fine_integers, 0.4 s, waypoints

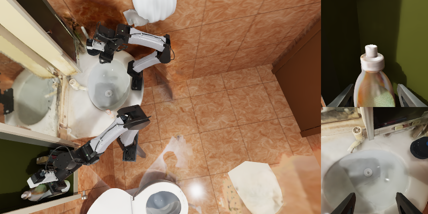R 177 -224 231, 63 1 -78, 1 -100 -1, 60. L 296 477 310, 74 68 1, 68 -73 -6, 67. Camera -188 382 1058, 2 -35 -94, -100 -4 0
17710,-22422,23071,-29546,-74,-10449,6008,29563,47738,31044,-17764,-6327,-17581,6661

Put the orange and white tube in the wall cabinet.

17706,-22420,23059,-29550,-69,-10428,5994,26835,44040,27202,-20242,-6173,-16005,6629
